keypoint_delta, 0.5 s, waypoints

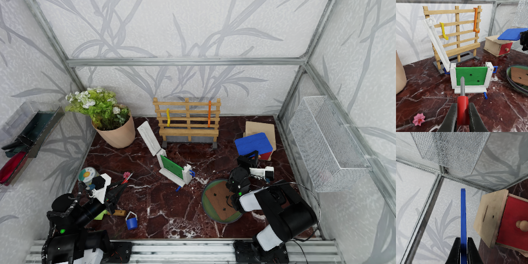R 239 704 449, 62 -5 78, 28 95 -16, 6. L -287 668 297, 57 21 80, 82 0 -58, 12. Camera 898, -1 78 63, 100 1 0

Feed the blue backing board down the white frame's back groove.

R481460456421493537429477541 L500500500490500507510500493
